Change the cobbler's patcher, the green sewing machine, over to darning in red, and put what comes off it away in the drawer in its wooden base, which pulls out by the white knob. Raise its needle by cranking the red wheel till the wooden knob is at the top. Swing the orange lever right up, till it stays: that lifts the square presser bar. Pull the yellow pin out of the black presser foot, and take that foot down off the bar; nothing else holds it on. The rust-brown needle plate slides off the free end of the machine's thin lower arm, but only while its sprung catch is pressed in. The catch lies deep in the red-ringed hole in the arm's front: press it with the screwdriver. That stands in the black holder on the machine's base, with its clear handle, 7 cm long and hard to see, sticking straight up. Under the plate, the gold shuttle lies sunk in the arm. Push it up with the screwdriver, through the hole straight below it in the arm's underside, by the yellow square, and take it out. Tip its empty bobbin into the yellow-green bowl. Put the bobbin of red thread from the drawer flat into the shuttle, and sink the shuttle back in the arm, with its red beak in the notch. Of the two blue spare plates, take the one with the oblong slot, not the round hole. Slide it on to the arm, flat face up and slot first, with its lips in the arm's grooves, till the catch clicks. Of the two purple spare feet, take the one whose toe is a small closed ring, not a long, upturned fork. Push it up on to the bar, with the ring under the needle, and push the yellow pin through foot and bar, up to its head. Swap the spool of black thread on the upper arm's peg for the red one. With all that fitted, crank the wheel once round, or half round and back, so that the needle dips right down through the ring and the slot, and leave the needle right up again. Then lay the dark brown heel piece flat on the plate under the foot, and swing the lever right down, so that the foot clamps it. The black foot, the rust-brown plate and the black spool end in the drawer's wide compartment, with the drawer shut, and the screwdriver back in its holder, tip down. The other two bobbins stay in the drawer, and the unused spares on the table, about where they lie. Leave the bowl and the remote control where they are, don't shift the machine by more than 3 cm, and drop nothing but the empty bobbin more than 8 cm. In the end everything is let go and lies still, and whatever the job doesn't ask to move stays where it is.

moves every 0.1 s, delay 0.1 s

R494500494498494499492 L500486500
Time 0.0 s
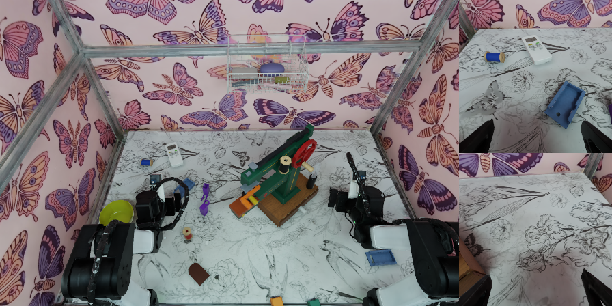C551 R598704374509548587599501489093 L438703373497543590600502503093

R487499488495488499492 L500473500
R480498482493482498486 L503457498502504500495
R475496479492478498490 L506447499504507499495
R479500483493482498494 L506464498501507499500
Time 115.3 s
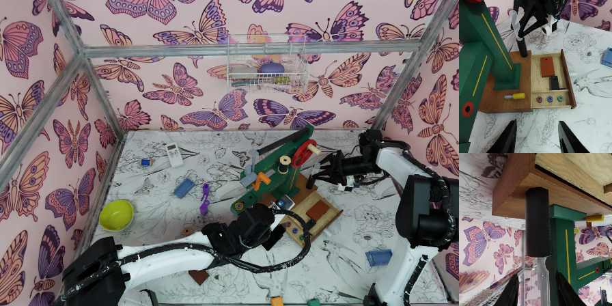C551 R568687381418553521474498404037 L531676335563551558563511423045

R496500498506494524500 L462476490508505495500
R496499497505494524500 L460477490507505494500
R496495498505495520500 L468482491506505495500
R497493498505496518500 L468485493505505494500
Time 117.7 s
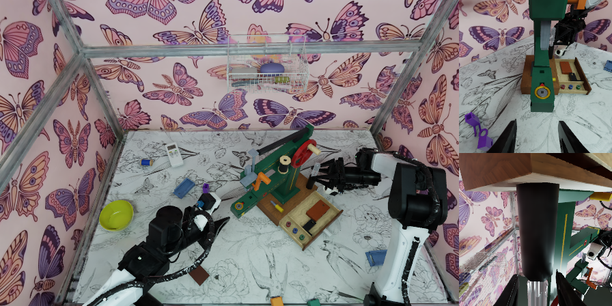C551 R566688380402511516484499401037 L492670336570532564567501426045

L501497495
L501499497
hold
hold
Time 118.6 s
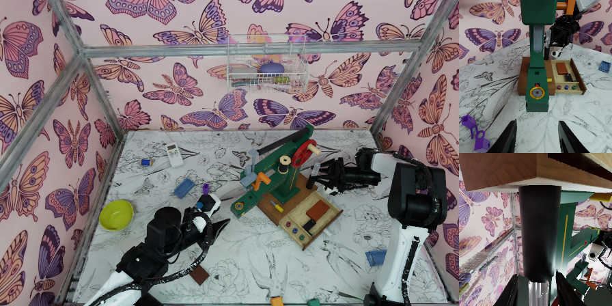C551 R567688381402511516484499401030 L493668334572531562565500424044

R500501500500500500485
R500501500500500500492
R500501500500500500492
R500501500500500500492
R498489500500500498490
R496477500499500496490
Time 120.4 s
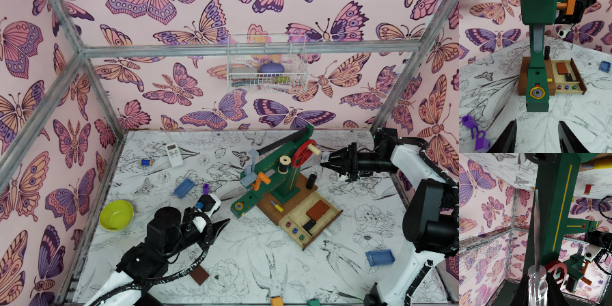C551 R569667376406525522482517403017 L493668334572531562565501424044

R505497487525499490490
R504497486525499490490
R503498485527498490490
R503498485528498490490
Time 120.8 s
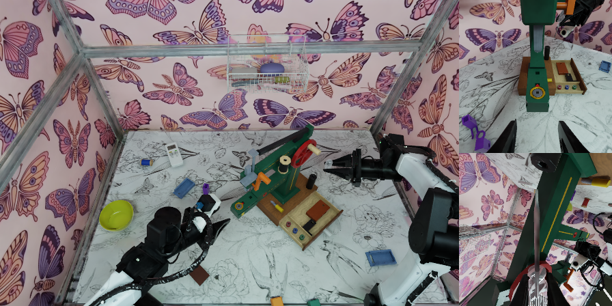C551 R570668371407526526484536408017 L493668334572531562565501424044

R502499487527498490490
R501499489526498491490
R500499490526497490490
R499500489527497490490
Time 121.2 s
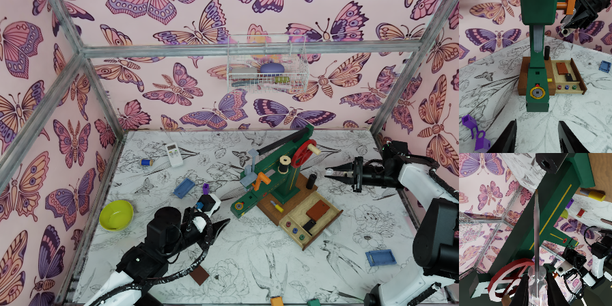C551 R570669367408526529489554417017 L493668334572531562565501424044

R497500489526497490490
R496501488526497491490
R495501490526496491490
R494501491526496491490
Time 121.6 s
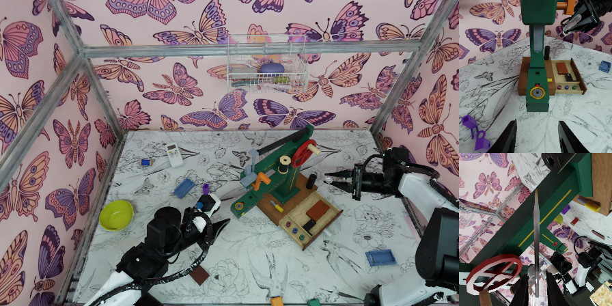C551 R569671363408525531494567426017 L493668334572531562565501424044

R493502491526496491490
R491502489527495491490
R491501490527495491490
R491501492526495491490
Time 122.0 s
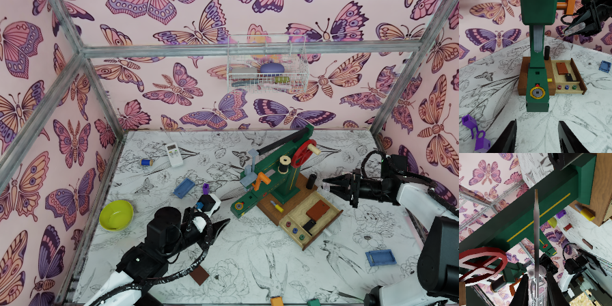C551 R567673359408524531501581441017 L493668334572531562565501424044

R490502491527495491490
R489503490528494491490
R490503490527494491490
R491501492527495491490
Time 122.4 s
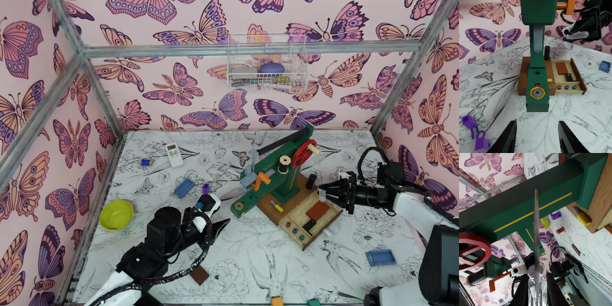C551 R564676355408523530509590457017 L493668334572531562565501424044

R490502491527495491490
R488504490528494491490
R485505489531493491490
R484506489533493491490
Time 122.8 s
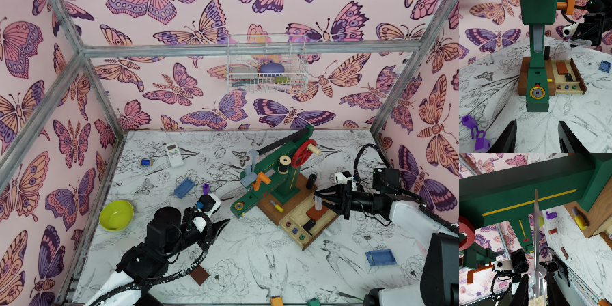C551 R561678352407523529515595472017 L493668334572531562565501424044

R484507488534493491490
R484505489536492491490
R490500495529495492490
R490499496528496493490
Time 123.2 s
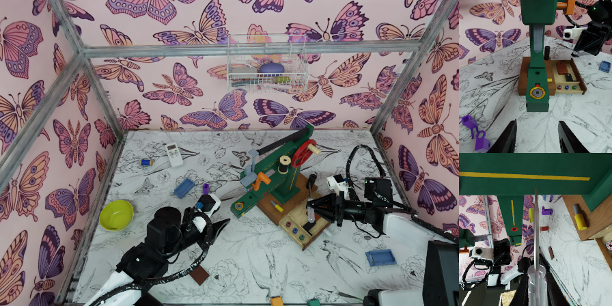C551 R555683346406522525522598498017 L493668334572531562565501424044

R491500496526496494490
R489502494525496494490
R493500497521497495490
R494498499520498495490
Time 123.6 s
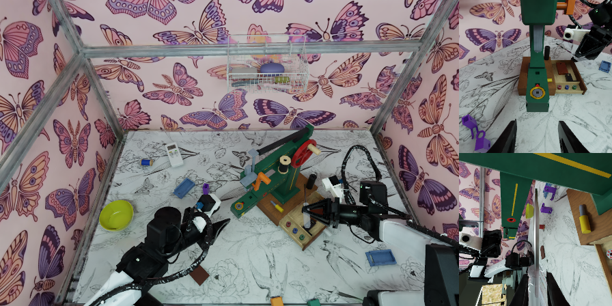C551 R552685344405521523525596516017 L493668334572531562565501424044

R495497499519499496490
R494499497518498496490
R494500496517498496490
R494499498518498496490
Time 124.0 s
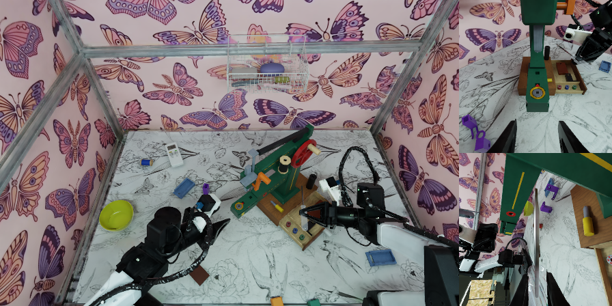C551 R550686342405521522526593526017 L493668334572531562565501424044

R494499498516499496490
R496498500514500497490
R498496501511501498490
R500495502510502498490
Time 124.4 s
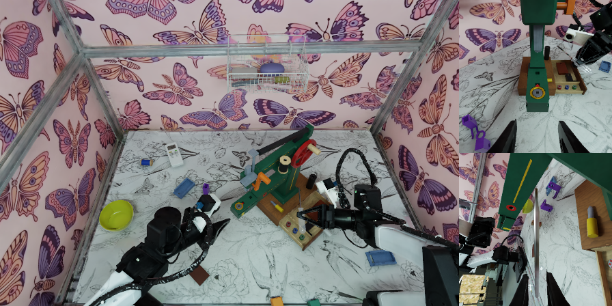C551 R549687341404521521527590533017 L493668334572531562565501424044

R500495502509502498490
R500496502508501498490
R500496502508501498490
R500497501506501499490
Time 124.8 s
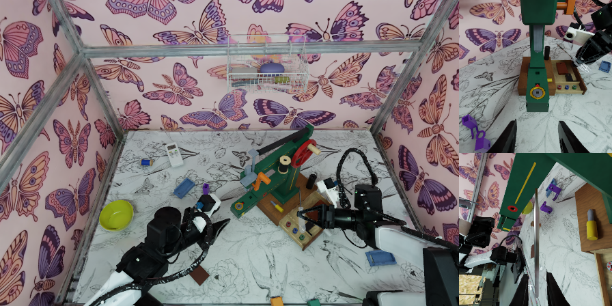C551 R549686342405521522528589536017 L493668334572531562565501424044

R500497501505501499490
hold
hold
hold
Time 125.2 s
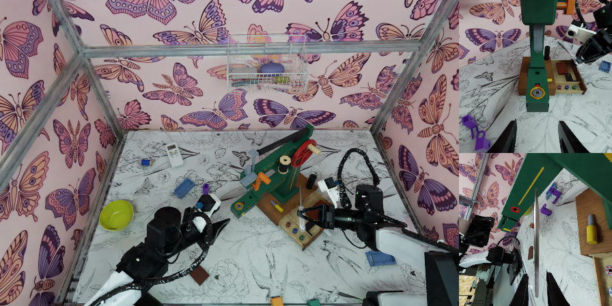C551 R549685342405521524529587540017 L493668334572531562565501424044

R496503496504498499490
R492505492509496498490
R488508489513495498490
R487508490516494497490
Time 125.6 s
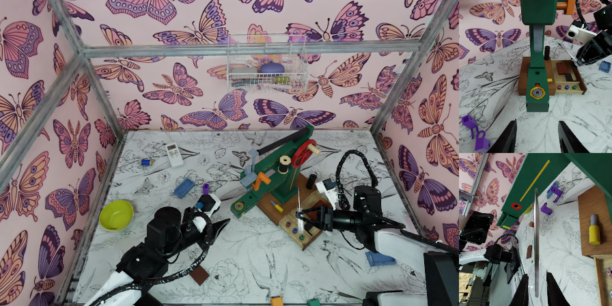C551 R547687340405521522529584545017 L493668334572531562565501424044

R485507490520494497490
R483507490523493496490
R481510489525493496490
R480510490525494496490
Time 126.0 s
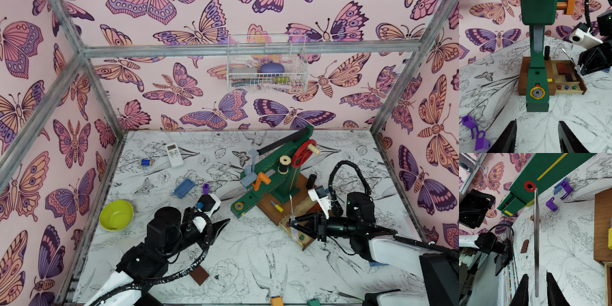C551 R541689335404520518527573562017 L493668334572531562565501424044

R481509493524495497490
R483506496523496497490
R485504499522497498490
R485504499521498498490
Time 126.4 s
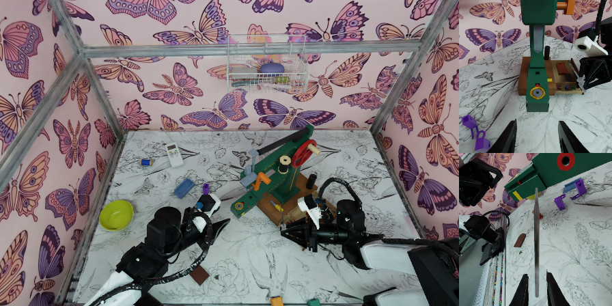C551 R536692331403521514524559577017 L493668334572531562565501424044

R483507498520498498490
R480508497521498498490
R480507499520499498490
R481505501520500499490
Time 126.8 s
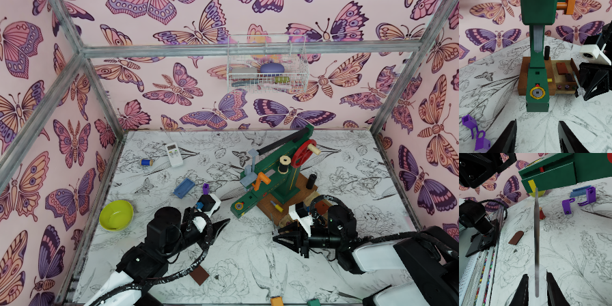C551 R529695328403521512519540589017 L493668334572531562565501424044

R478506503522501499490
R473509503523502499490
R469511504523503498490
R469508507523504499490
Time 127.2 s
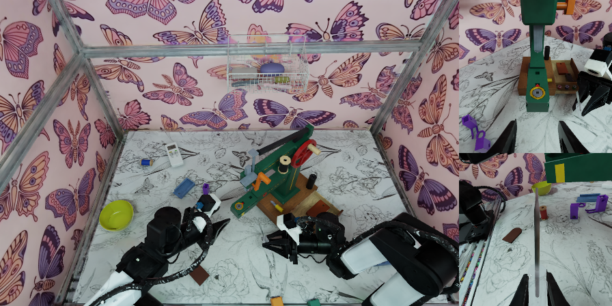C551 R521699325403522511516523596017 L493668334572531562565501424044

R474503517520505501490
R478500525517506503490
R486499529512506503490
R491499527508505503490
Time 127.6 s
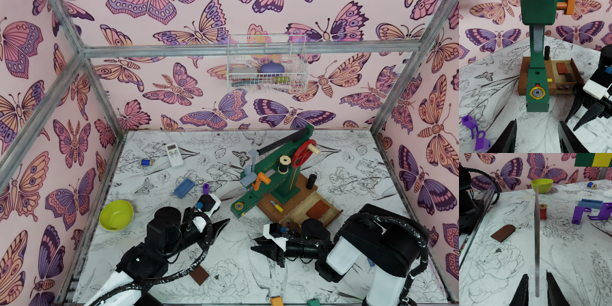C551 R514703325404523515517508598017 L493668334572531562565501424044

R493499524505503504490
R494502523504502503490
R495502523502502504490
R494499521502501504490
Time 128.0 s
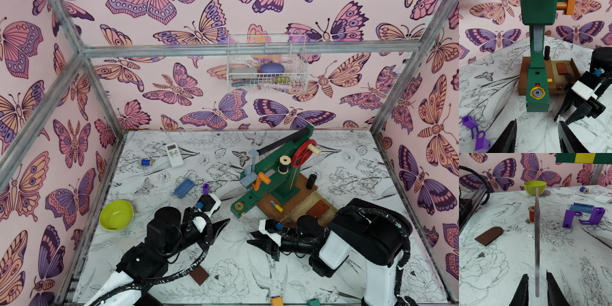C551 R511705332404521519520502598017 L493668334572531562565501424044

R495497515502500504490
R495496513501500504490
R496497512501500504490
R495498513500500504490
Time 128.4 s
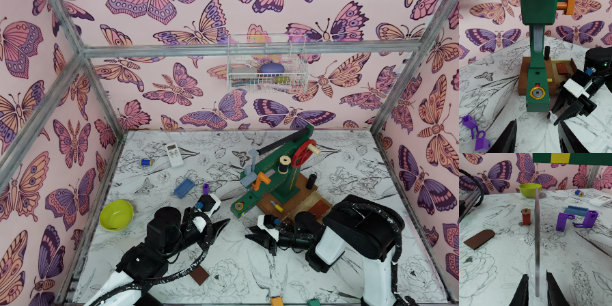C551 R510705336404519520521501598017 L493668334572531562565501424044

R495498514500500504490
R495497513500500505490
R496497513499500505490
R497497512499500504490
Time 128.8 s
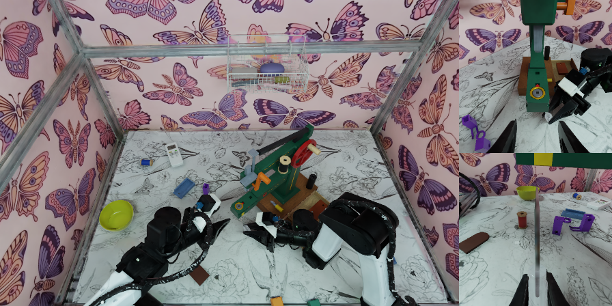C551 R508705339404516521521500598017 L493668334572531562565501424044

R498497509499500503490
R498497507499500503490
R499499505498500502490
R499499505498500502490
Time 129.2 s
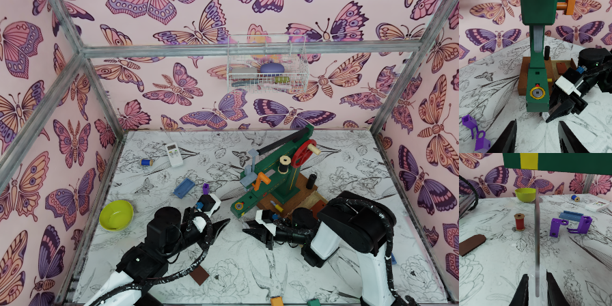C551 R508705340403515521521499598017 L493668334572531562565501424044

R499499505498500502490
R499499504
R500500504
R500500502
hold
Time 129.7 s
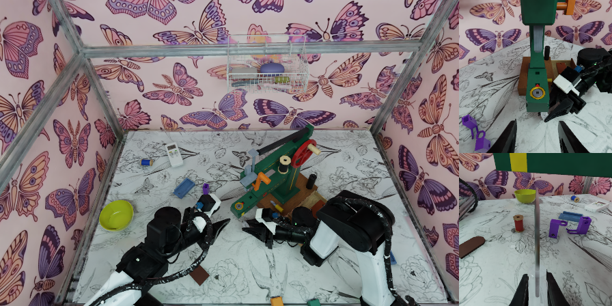C551 R508705341403514521521501598017 L493668334572531562565501424044

hold
hold
hold
hold
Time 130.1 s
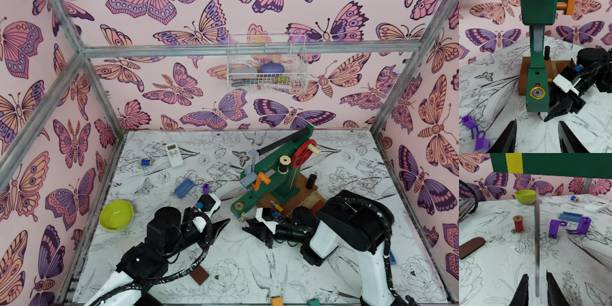C551 R508705342403513521521502598017 L493668334572531562565501424044

hold
R500499500 L508498506500501500492
R499498500500500501490 L517497512500501500492
R499497501 L522497515501501500493
R499496501 L523499514
R499497500 L514498508
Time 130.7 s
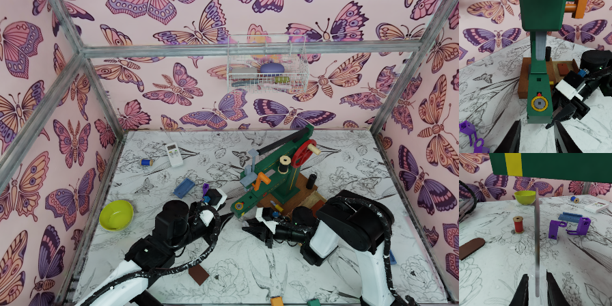C551 R508704342403513521521502598017 L496669338572532562565501424036

R500497500500500501490 L512493508502499497500
R499496500 L512495508502499497500
R499496500 L512498507
R499496500 L510501506
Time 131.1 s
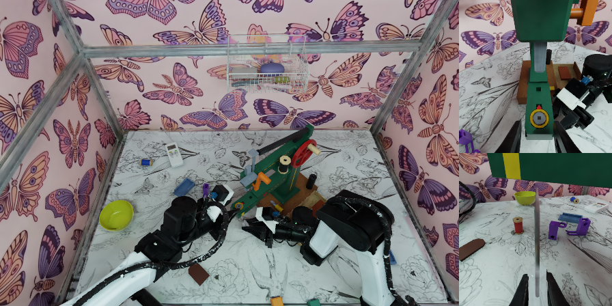C551 R507704342403513521521502598017 L501669341572532562565502424034

R499496500 L509499505
R499496500 L510499504
R499496500 L509499502
R499496500 L508502501
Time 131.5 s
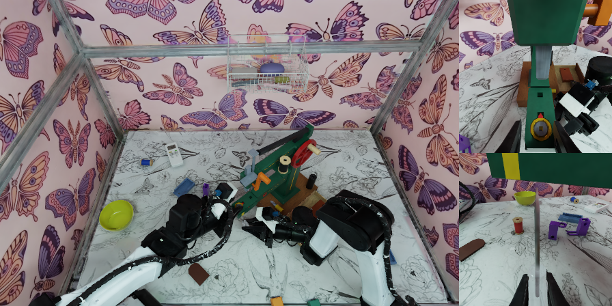C551 R507704342403513521521502598017 L503670343571531563566502424034

R500496500 L507504501
R500497500 L505504500
R500497500 L504504499
R500497500 L503503497
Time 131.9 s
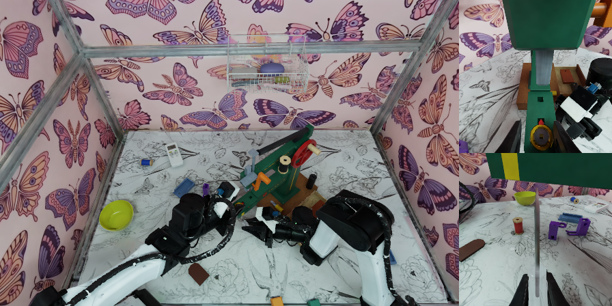C551 R507704342403513521521502598017 L504670344571530563566502425034

R500497500 L503504497
R500497500 L502505497
L502506496
L502505497
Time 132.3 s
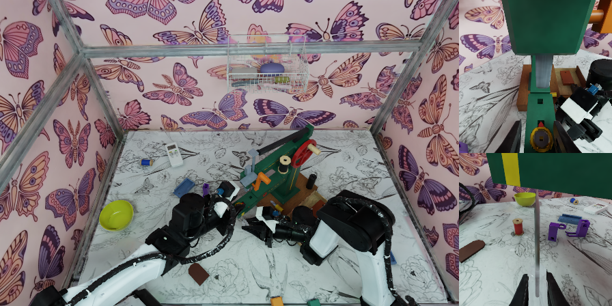C551 R507703342403512521521502598017 L504669345572530563566502425034

L501505497
L500505498
L499505499
L499505499
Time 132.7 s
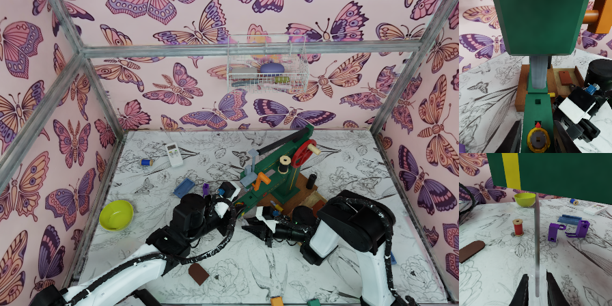C551 R507703342403512521521502598017 L505670344572530563565501424034

L499505499
L499504499
L499503499
hold
hold
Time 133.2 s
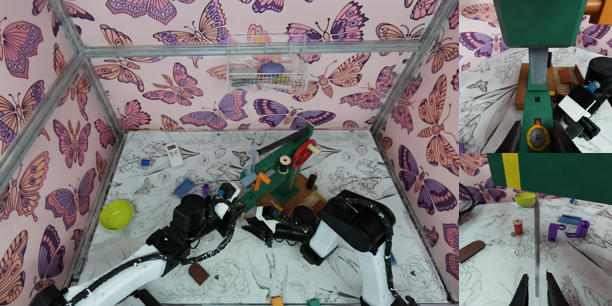C551 R507703342403512521521502598017 L505671344572530562565501424034

hold
R499500499
R498499498
R498497499
R499497499
R499497499
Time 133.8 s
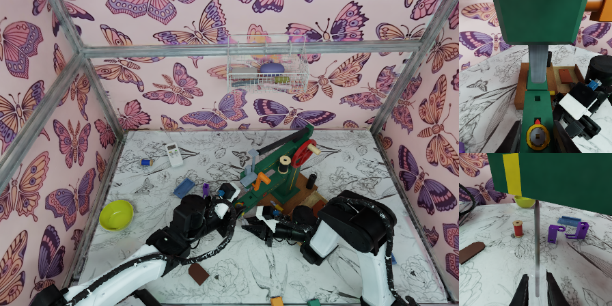C551 R507702342403511521521501598017 L505671344572531562565501424034

R499497500
R499495500
R499494500500500500490
R498492500
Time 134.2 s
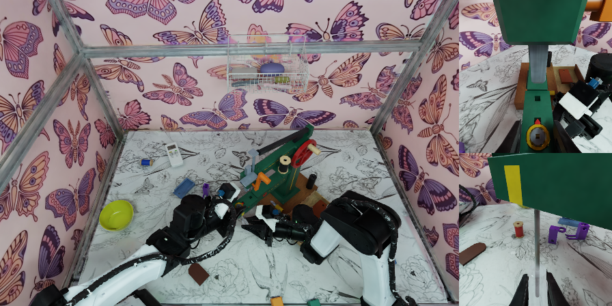C551 R507701342403512521521502598017 L505671344572531562565501424034

R498491501
R498490501
R498489501
R498490501
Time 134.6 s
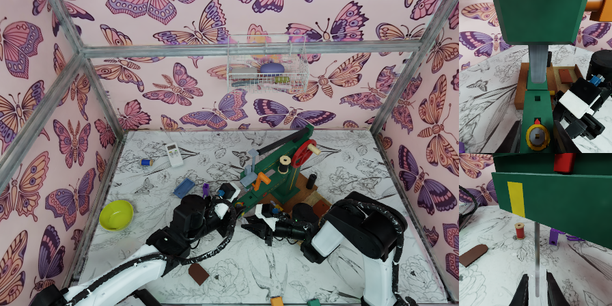C551 R507699342403513520521503598017 L505671344572531562565501424034

R498491501
R498489502503501502490 L500500500500501500492
R498488502503501502490 L500500500500501500492
R498488502503501502490 L500500500500500500495
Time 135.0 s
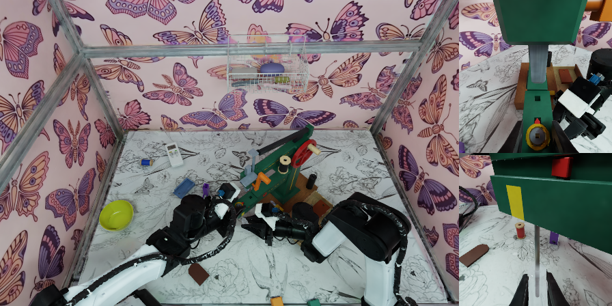C551 R507699341403514520521504598017 L505671344572531562565501424031

R498488502504500503490
R498489502504500503490
R498489502504500503490
R498489502504500503490
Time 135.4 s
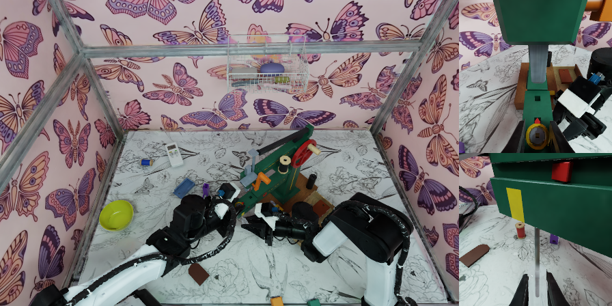C551 R507699341403515520521505598017 L505671344572531562565501424026

R498489502504500503490
R498489502504500503490
R498489502504500503490
R498490502504500503490
R498491502504501503490
R499493501503500502490
R500494501
R500495501
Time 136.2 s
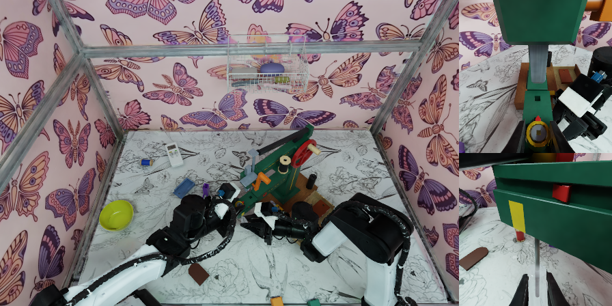C551 R506697342403513521521503598017 L505671344572531562565501424026

R500496500
R499497499
R500498499
R500498499
R500498499 L500500500500500500486
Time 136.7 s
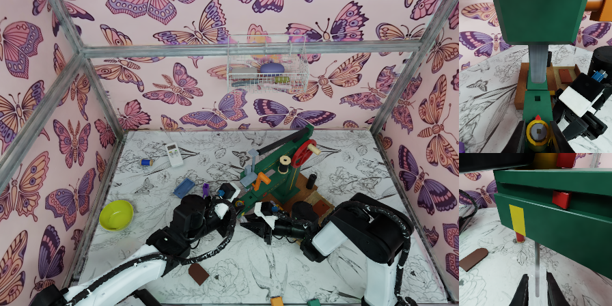C551 R506697342403513521521503598017 L505671344572531562565501424026

R500498499 L500500500500500500486
R500498499 L500500500500500500489
R500498499 L500500500500500500490
R500498499 L500500500500500500490
R500498499
R500498499
R500498499
R500498499
R500498499
R500498499
R500498499
R500498499
R501503499 L500497500
R503508500 L500494500
R503512500 L500491500
R504517500 L500488500
